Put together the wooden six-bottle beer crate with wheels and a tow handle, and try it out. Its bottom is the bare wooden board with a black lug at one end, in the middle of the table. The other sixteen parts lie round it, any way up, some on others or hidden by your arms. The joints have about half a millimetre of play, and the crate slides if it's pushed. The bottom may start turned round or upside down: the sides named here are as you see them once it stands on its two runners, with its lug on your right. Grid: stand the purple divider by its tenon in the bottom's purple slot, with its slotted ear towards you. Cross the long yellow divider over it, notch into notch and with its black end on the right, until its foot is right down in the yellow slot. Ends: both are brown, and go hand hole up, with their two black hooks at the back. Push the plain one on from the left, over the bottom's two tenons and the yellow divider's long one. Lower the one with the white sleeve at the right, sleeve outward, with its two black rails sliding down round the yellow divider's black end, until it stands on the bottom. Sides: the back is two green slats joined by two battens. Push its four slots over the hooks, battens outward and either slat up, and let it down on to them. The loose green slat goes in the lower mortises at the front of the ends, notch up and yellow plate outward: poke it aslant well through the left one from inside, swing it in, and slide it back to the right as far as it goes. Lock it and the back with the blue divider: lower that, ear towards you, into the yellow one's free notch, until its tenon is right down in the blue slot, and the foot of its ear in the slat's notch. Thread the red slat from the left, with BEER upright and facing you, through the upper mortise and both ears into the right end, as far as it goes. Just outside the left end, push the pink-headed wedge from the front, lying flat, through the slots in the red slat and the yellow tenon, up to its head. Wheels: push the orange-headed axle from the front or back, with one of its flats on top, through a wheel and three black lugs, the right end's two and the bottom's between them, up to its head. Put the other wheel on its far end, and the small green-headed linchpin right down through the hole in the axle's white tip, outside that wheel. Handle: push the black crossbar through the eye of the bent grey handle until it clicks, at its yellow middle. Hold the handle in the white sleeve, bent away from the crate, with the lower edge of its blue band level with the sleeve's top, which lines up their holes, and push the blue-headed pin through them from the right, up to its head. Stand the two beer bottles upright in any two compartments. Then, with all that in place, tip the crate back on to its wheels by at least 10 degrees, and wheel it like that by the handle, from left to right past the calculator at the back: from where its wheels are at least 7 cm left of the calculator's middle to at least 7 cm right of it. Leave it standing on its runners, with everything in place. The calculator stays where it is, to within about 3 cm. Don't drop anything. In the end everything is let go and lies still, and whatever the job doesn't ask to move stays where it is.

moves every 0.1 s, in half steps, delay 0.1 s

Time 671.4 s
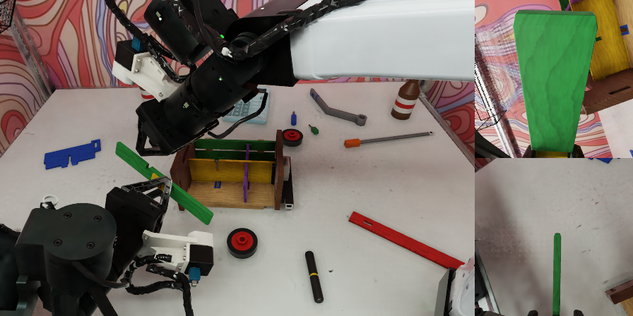C543 R466572336432571519549525584021 L472584329532518593465593494023

R476532509
R479532509
R483526506
R485524505
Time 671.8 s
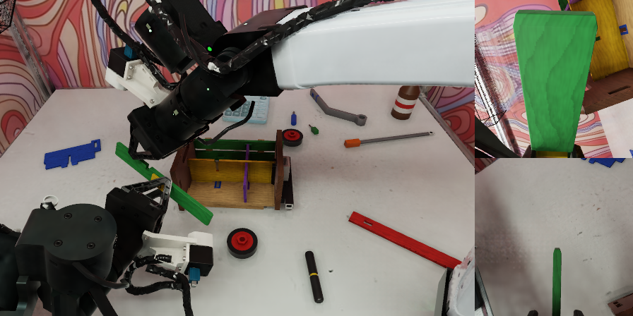C543 R462575338431570519549525584021 L472584329532518593464593494023

R486522504
R488522505
R488522505
R490520506
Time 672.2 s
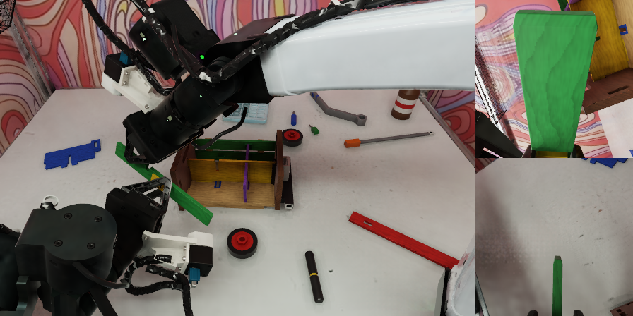C543 R460577338431570519549525584021 L472584329532518593464593494023

R494516503
R496512502
R497508501
R500508500
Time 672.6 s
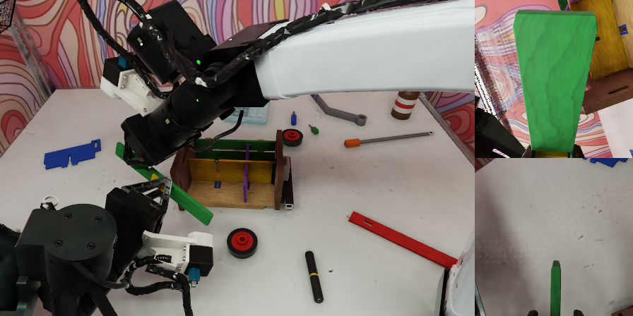C543 R459578339431570519549525584021 L472584329532518593464593494023

R500508500
R500508500
R500508500
R501510498
R501510498
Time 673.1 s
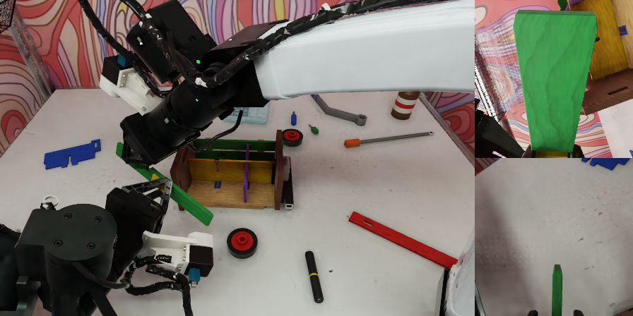C543 R459578339431569520549525584021 L472584329532518593464593494023

R503510499
R502506501
hold
hold
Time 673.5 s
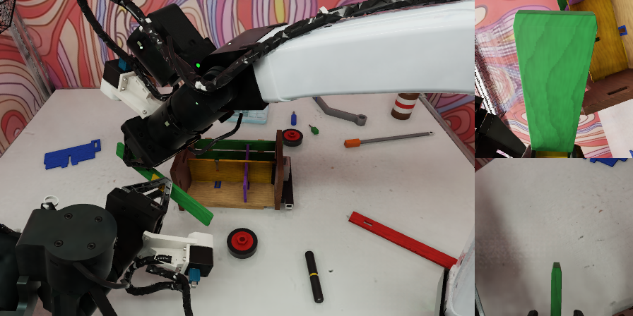C543 R459579339431570520549525583021 L472585329532518593464593494023

hold
R500500500502500501478
R500500500500500500478
R500500500500500500493
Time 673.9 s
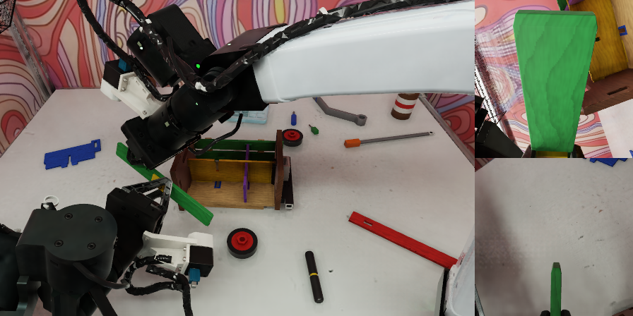C543 R459579339431570520549525583006 L472585329532518593464593494023

R500498500500500500495
R500498500500500500495
R502498501500500500495
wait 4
L500498500498500499527
L500498500498500499527
L500498500498500499523
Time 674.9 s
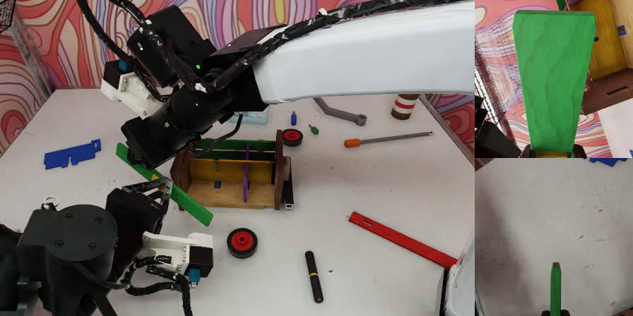C543 R459579339431570520549525583006 L472585329532518593463593494037

L503496499
L503494499
L502492501
L502492501
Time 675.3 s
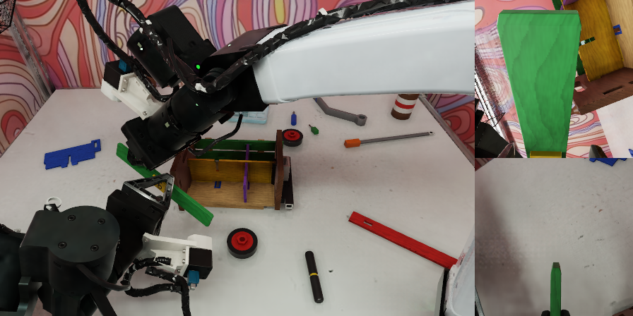C543 R459579339431570520549525583006 L472586329532519593463592494049

L502492501
L503494499
L502496501
L497496489
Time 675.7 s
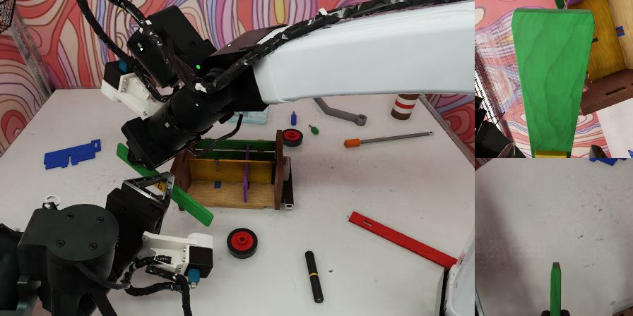C543 R459579339431570520549525583006 L472585329532519593464593494049

L493496480
L488496472
L481496473
L477498475502492504500
